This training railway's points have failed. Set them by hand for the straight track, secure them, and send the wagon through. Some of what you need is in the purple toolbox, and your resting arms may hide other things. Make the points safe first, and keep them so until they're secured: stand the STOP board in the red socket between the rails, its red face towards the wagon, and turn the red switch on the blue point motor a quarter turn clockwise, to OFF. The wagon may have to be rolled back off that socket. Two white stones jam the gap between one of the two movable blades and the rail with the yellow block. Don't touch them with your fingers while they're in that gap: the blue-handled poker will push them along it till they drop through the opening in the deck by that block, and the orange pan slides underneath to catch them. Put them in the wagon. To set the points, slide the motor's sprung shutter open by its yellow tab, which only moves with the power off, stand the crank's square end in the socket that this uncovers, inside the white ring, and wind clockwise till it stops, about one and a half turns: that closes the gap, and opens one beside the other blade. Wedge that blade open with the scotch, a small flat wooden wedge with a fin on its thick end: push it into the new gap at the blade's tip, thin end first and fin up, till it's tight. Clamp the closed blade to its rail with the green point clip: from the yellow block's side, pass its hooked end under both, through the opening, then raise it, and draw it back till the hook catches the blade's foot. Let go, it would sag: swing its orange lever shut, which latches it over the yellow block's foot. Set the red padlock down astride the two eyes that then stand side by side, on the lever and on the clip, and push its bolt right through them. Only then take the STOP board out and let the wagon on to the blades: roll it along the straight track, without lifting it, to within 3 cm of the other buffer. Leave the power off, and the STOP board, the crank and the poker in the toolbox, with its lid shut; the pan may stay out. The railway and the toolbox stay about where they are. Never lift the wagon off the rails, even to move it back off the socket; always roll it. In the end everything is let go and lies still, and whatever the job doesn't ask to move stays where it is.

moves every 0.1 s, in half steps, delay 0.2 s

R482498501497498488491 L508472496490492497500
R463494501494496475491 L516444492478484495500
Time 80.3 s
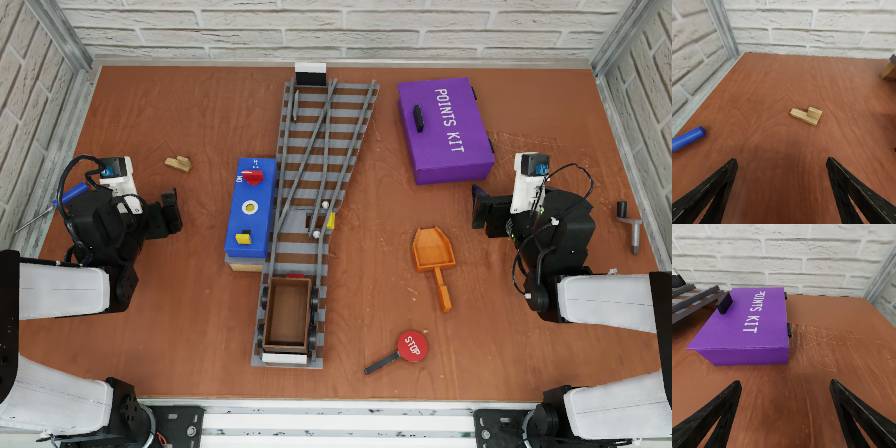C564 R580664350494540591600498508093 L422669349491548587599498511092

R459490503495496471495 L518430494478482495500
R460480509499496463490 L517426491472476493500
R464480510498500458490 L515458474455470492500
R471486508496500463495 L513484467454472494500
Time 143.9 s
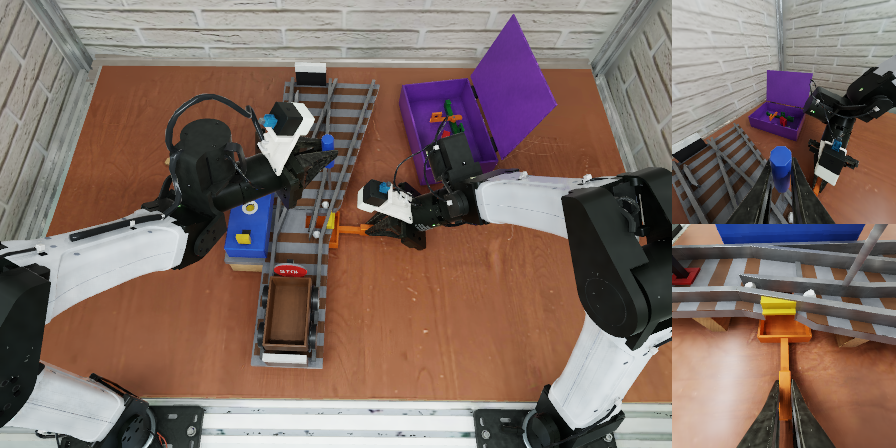C564 R521677335424565503505501600011 L505632346584518551551500414017

L498526499
L498526499
L498526499
L498528499496498505490
L498528499496498505490
L500524500
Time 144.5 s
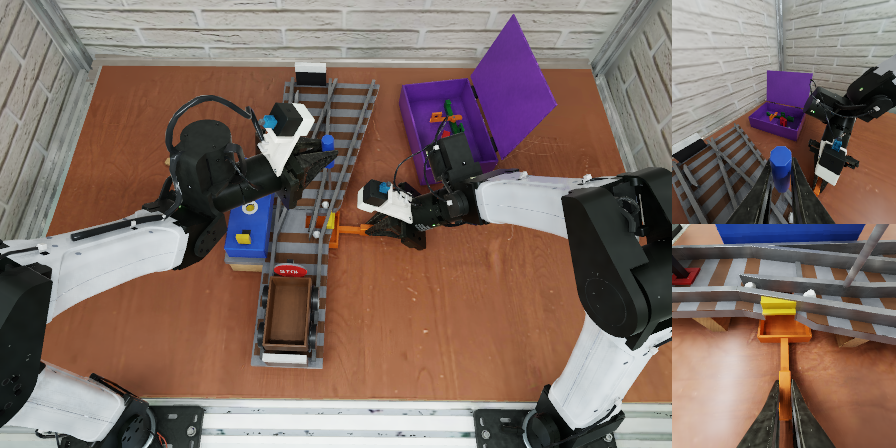C564 R521677335424565503505501600011 L505632346584517551551500414017

L500520500
L500520500
L500520500
L500520500
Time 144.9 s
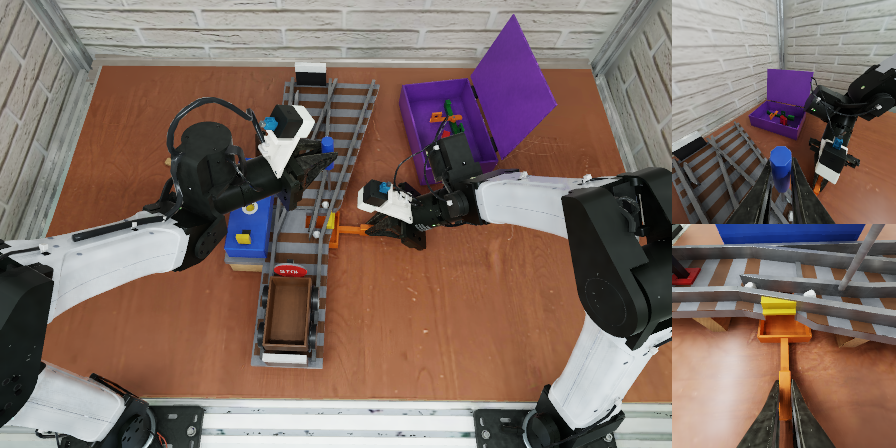C564 R521677335424565503505501600011 L505633346584518551552500415017

L500520500
L500520500
L500518500
L501510498
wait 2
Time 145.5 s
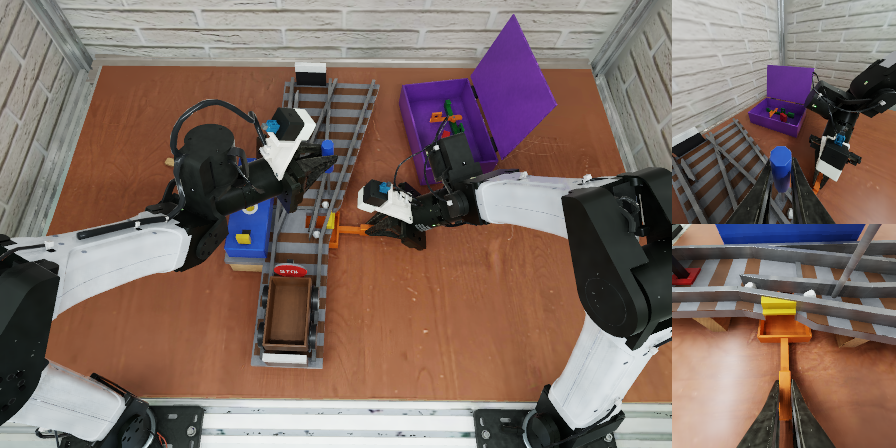C564 R521677335424565503505501600011 L505635346584519551552499415017

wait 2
L496502492
L492502484
L490500477
L490488477
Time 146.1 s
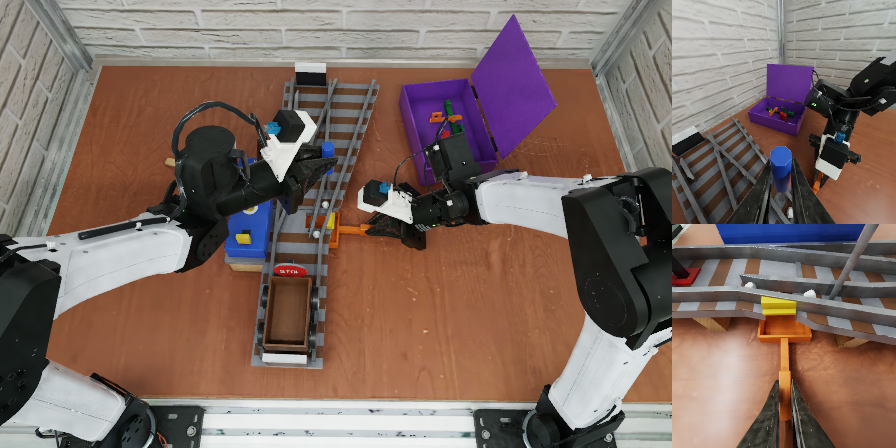C564 R521677335424565503505501600011 L505637346584520551552499415017

L490488474
L491488475
L491488475
L493486477
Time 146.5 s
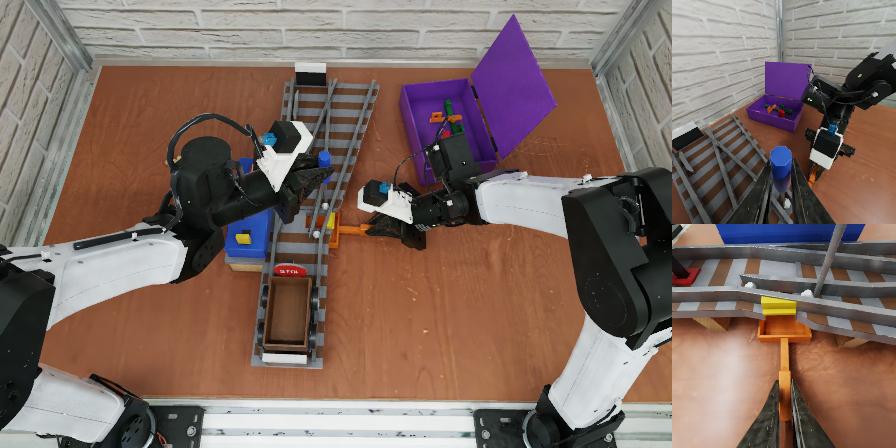C564 R521677335424565503505501600011 L504637342584520551552500415017

L493486477
L495486478
L494486482
L494486482
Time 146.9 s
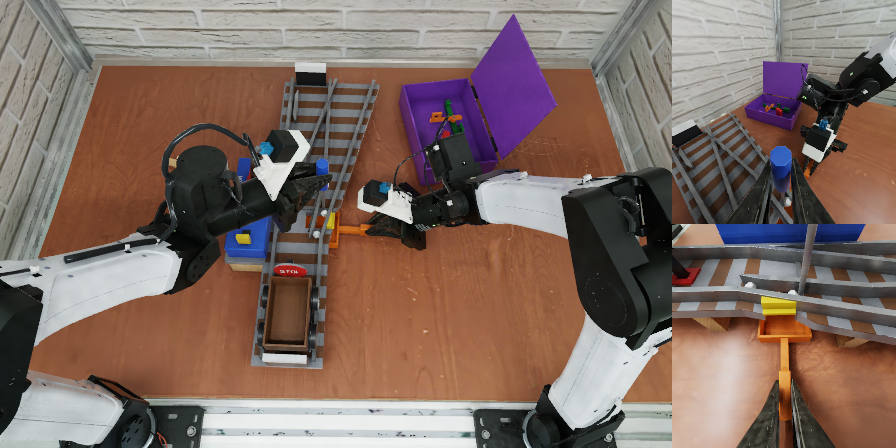C564 R521677335424565503505501600011 L503637339584520551552500415017

L494486482
L494486482
L496486489
L497488495
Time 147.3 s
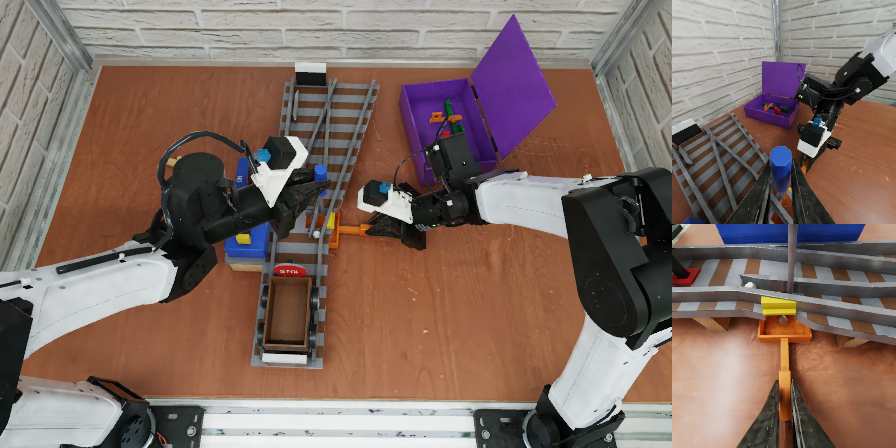C564 R521677335424565503505501600011 L502637337584520551552500415017

L498490496
L497490495
L497490495
L497490495
L498488496
L498488496
L498490496
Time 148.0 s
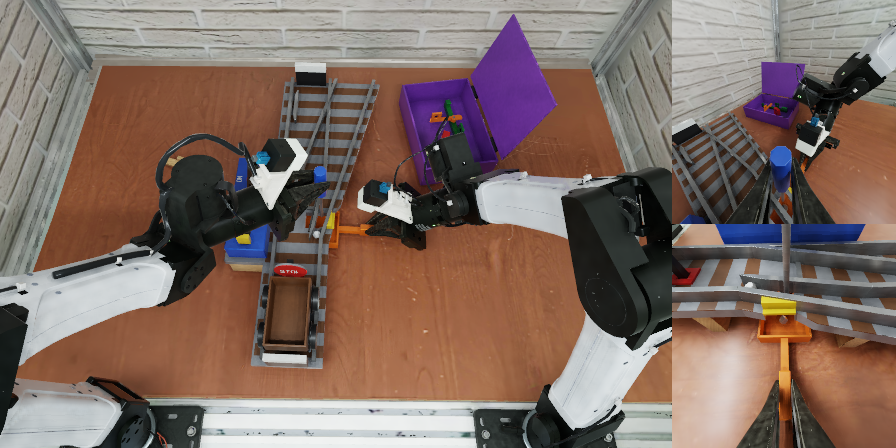C564 R521677335424565503505501600011 L502637336584520551552500415017

L498492499
L498492499
L498492499
L498492499
L498492499
L498492499
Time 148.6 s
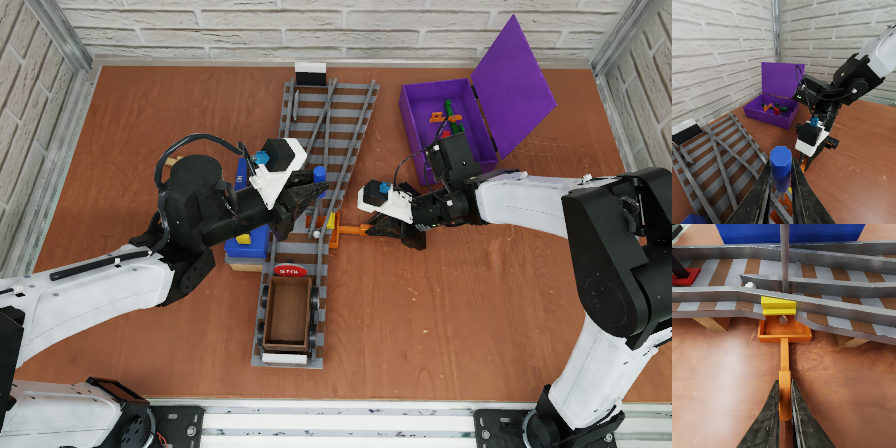C564 R521677335424565503505501600011 L502637336584520551552500415017

L498492499
L498492499
L498494499
L500496500
hold
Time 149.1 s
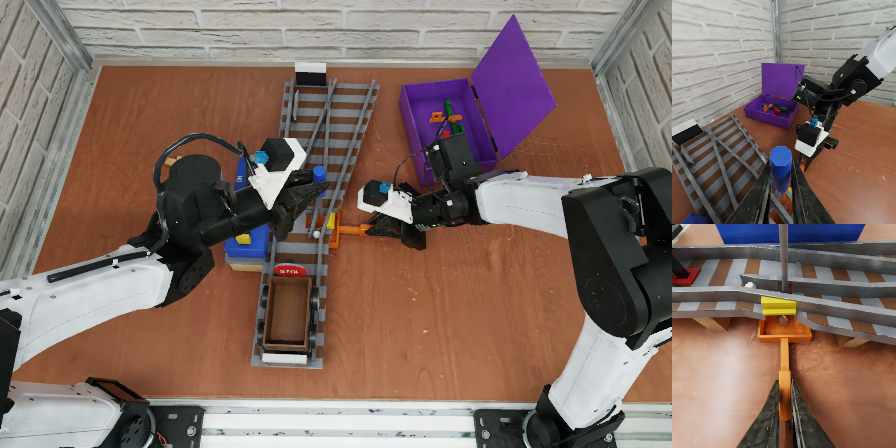C564 R521677335424565503505501600011 L502636336584520551552501415017

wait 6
L500496500
hold
hold
hold
hold
L500472497500504500490
L498444493500506500490
L495436471501514498490
L494444449502520497490
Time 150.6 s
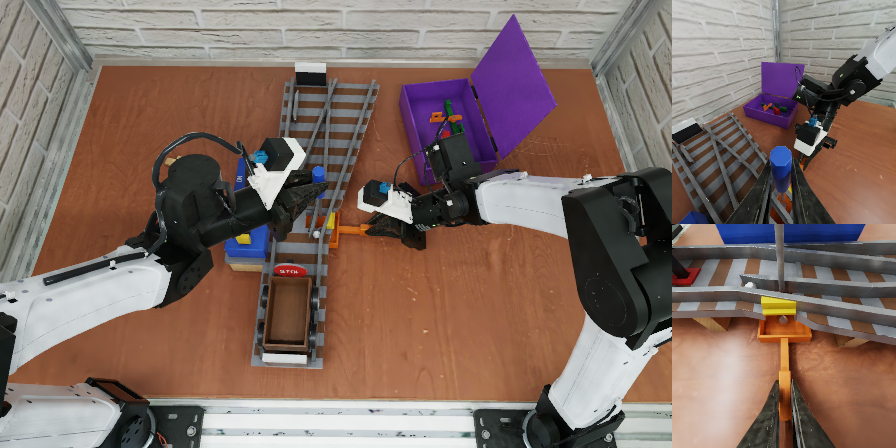C564 R521677335424565503505501600011 L502636335584521551552500415017

L488484434499522502490
L487516436495522503490
L488536447492518507490
L492546468495514506490
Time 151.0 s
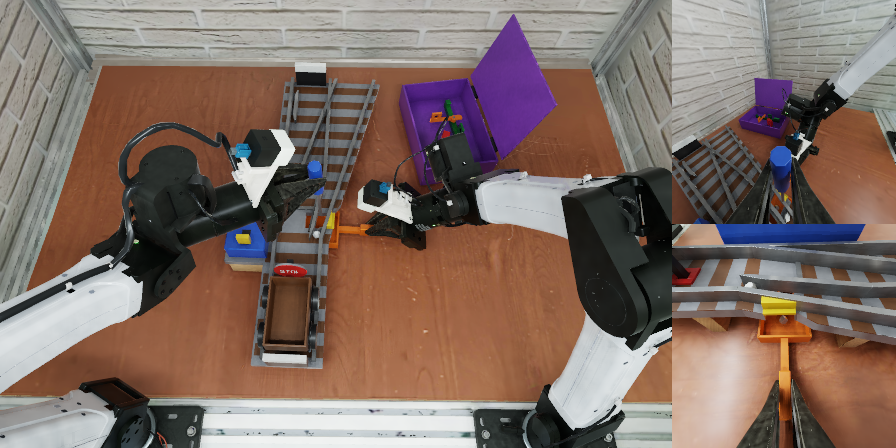C564 R521677335424565503505501600011 L501624328588516545545501411017

L495544483496508505490
L496542492
L497528498
L499524502
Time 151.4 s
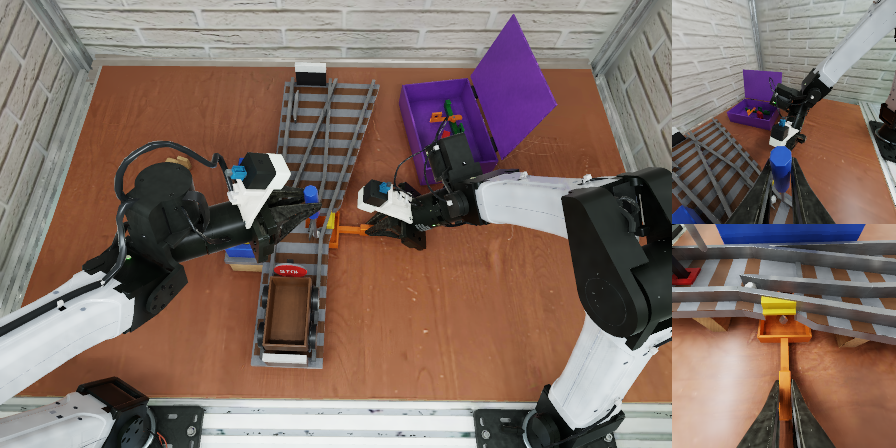C564 R521677335424565503505501600011 L500629322590520539541498409017

L500522503
L499528504
L499530504
L499528502
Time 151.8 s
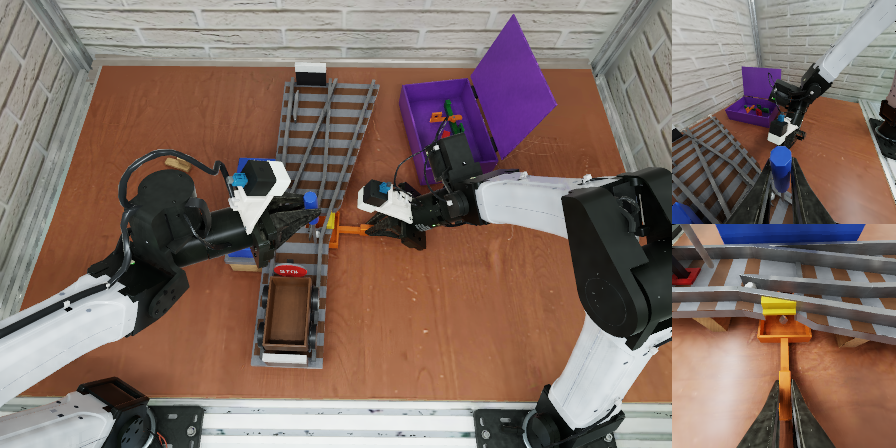C564 R521677335424565503505501600011 L499631322590520539540498409017

L499522502
L498514503
L499510504
L498512503
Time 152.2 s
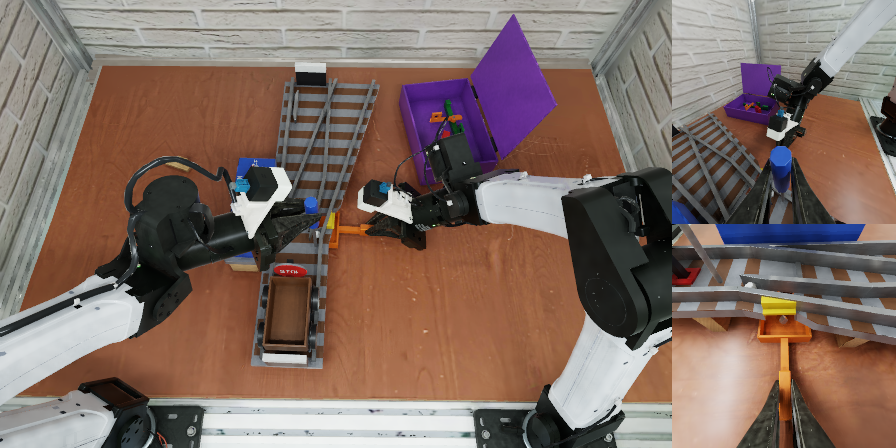C564 R521677335424565503505501600011 L499634322590520539540497409017

L498512503
L498514503
L498514503
L498514503
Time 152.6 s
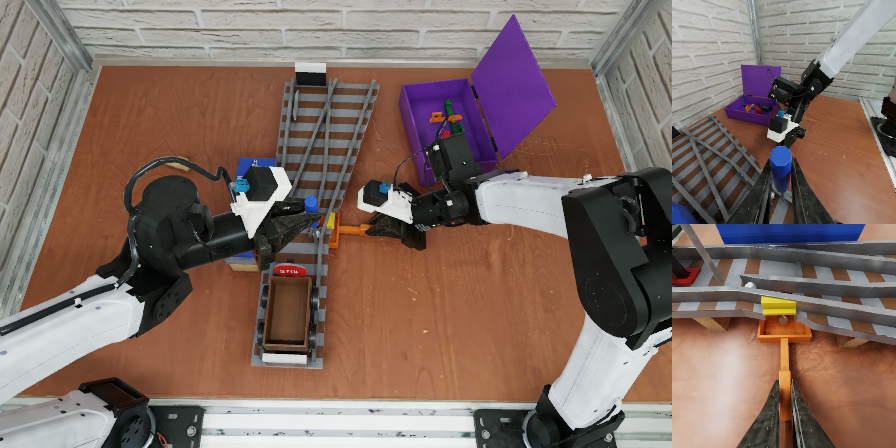C564 R521677335424565503505501600011 L500634322590519539540498408017

L498514503
L498514503
L499514502
L499512502
L498508499
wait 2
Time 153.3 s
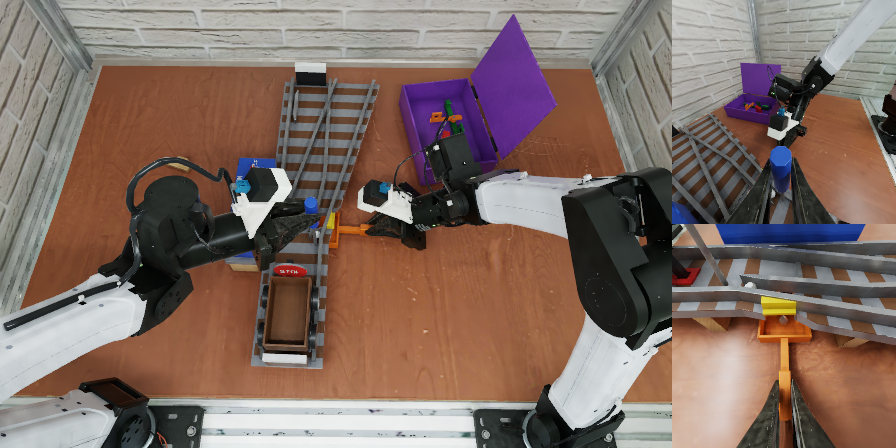C564 R521677335424565503505501600011 L499635322590520539540498408017

hold
hold
hold
hold
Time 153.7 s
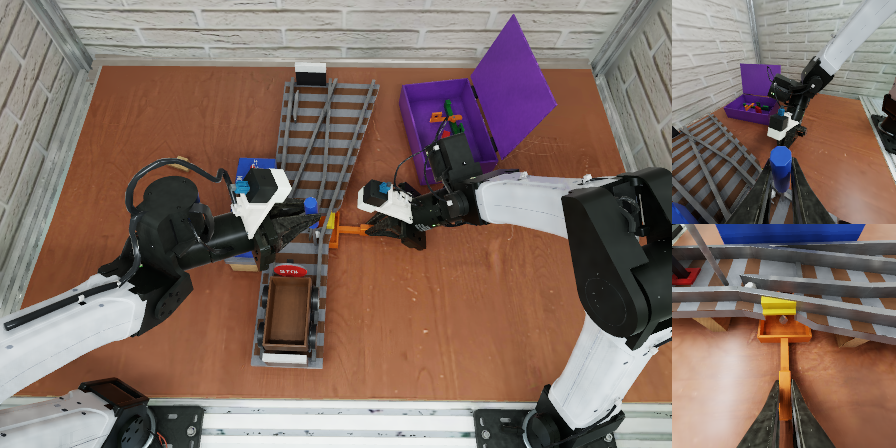C564 R521677335424565503505501600011 L499635322590519539540499408017

hold
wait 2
L502504507
L502506514
L502506520
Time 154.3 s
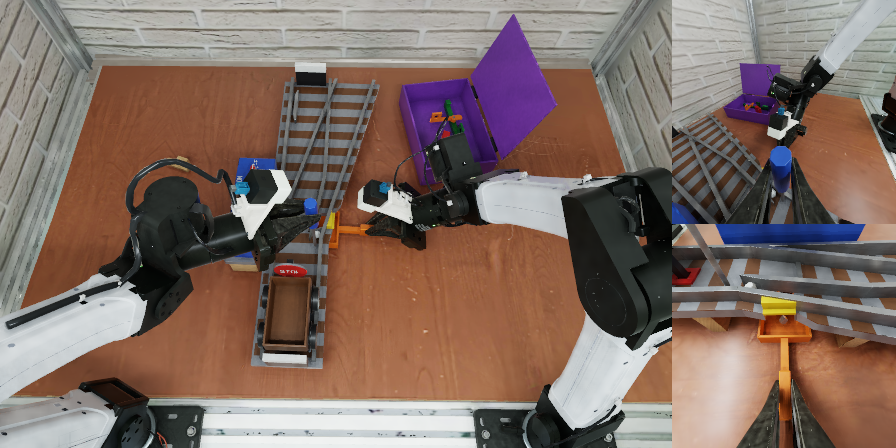C564 R521677335424565503505501600011 L499636322590519538539499408017

L504498524
L506494528
L506496531
L506494531
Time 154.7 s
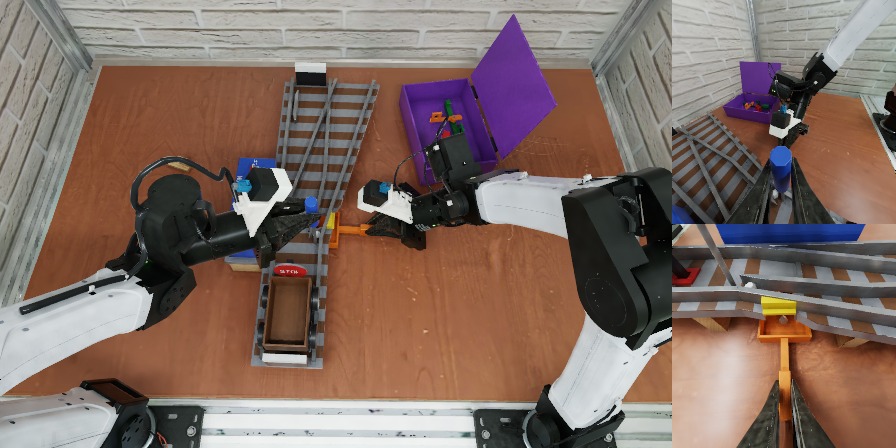C564 R521677335424565503505501600011 L499637324591519538539499408017

L505494529
L506494528
L506494528
L507494523
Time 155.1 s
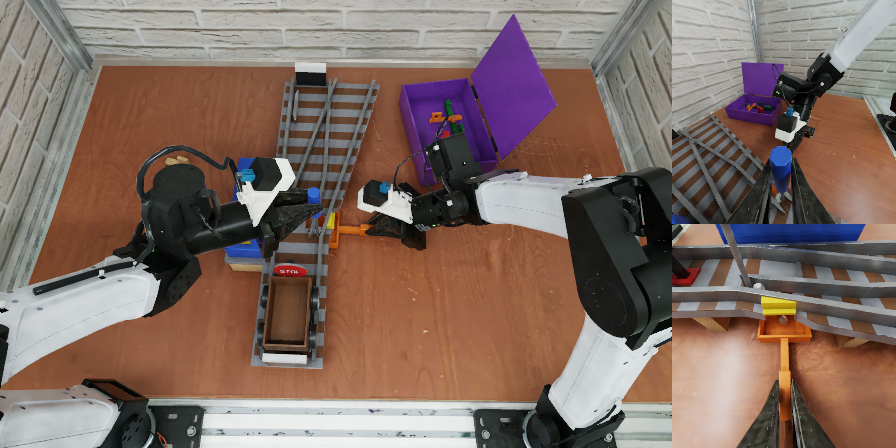C564 R521677335424565503505501600011 L500637327591519538539499408017

L505494522
L505494522
L505494522
L504494518
